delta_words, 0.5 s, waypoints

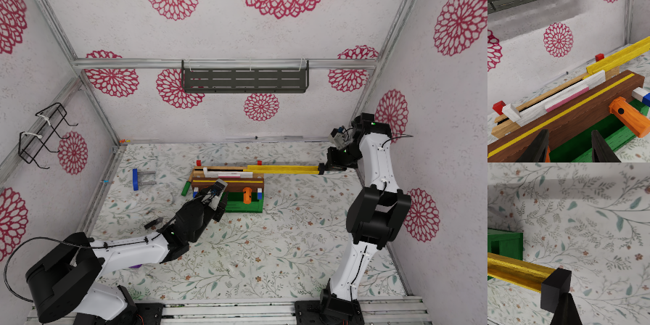R 294 685 545, -33 91 26, 94 32 8, 0. L -84 688 449, 39 20 90, 86 28 -43, 45. Camera 881, -1 77 64, 100 1 0

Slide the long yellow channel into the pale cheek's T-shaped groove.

R left 21 down 8 away 1 tipnear 1 tipleft 1 L right 0 tipaway 0 open 1
